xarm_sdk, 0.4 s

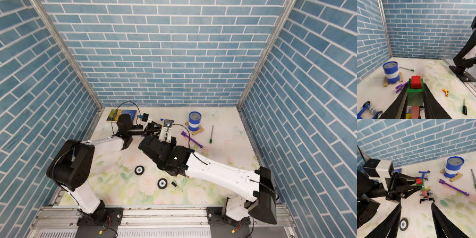R 281 11 270, 86 15 -49, 3 -97 -26, 58. L 362 20 217, 7 -100 -2, -100 -7 3, 26. Camera -53 -58 801, 64 -1 -77, -1 -100 1
right.set_servo_cartesian([281.2, 10.8, 270.0, -152.4, -56.2, -22.0])
right.set_gripper_position(544)
left.set_servo_cartesian([362.5, 20.3, 217.1, 122.1, -87.7, -28.1])
left.set_gripper_position(245)

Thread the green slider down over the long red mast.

right.set_servo_cartesian([281.0, 10.6, 270.1, -152.5, -56.3, -21.9])
right.set_gripper_position(545)
left.set_servo_cartesian([359.7, 19.4, 196.0, 115.1, -85.6, -21.7])
left.set_gripper_position(235)
